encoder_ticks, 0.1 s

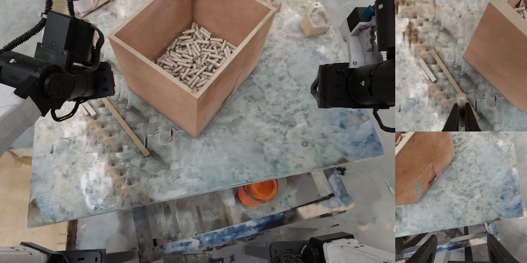R joints 7 80 100 -83 3 7, 292 -271 314, 46 1 -89, 0 -100 -2, 60. L joints -21 92 83 -50 -8 -23, 384 179 206, 52 -5 -85, 5 -99 9, 8. Camera 45 -10 741, 37 -4 -93, -4 -100 2
2131,2956,3181,1107,2077,2129,60,1806,3094,2987,1476,1956,1785,8

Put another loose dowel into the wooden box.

2131,2956,3181,1107,2077,2129,60,1761,3099,3140,1476,1993,1920,0
